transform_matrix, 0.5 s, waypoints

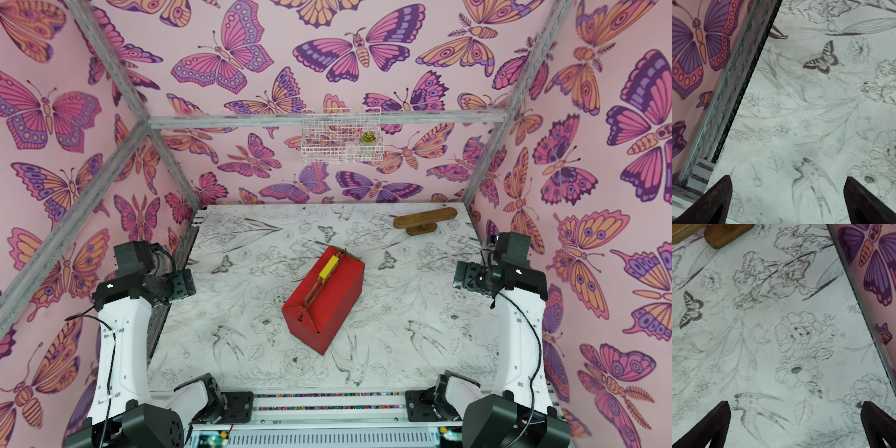R 252 -393 220, 46 -14 -88, -32 -95 -1, 91. L 243 402 218, 45 18 -87, 36 -93 -1, 80. Camera -107 -27 906, 63 0 -77, -1 -100 -1
right matrix: 0.829 -0.316 0.462 0.252 -0.282 -0.949 -0.143 -0.393 0.483 -0.011 -0.875 0.220; gripper: 0.091
left matrix: 0.817 0.358 0.452 0.243 0.308 -0.934 0.183 0.402 0.488 -0.010 -0.873 0.218; gripper: 0.080

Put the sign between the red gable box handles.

right matrix: 0.826 -0.337 0.452 0.251 -0.295 -0.942 -0.163 -0.395 0.480 0.001 -0.877 0.215; gripper: 0.092
left matrix: 0.813 0.354 0.463 0.244 0.310 -0.935 0.170 0.402 0.493 0.005 -0.870 0.217
